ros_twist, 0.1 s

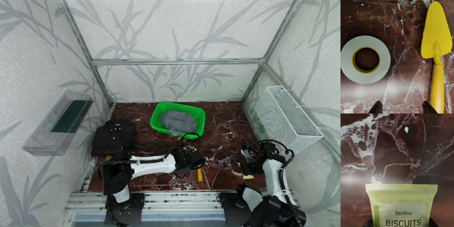R 137 -363 72, 15 2 -99, 8 -100 -1, 49. L 163 -25 85, 34 -20 -92, 4 -97 22, 39. Camera -122 58 885, 64 0 -77, 0 -100 -1

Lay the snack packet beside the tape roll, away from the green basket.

right_twist: {linear: {x: 0.068, y: 0.109, z: -0.005}, angular: {x: 0.00, y: 0.01, z: 0.60}}
right_gripper: {position: 0.046}
left_twist: {linear: {x: 0.009, y: 0.143, z: 0.002}, angular: {x: 0.04, y: -0.02, z: 0.03}}
left_gripper: {position: 0.040}
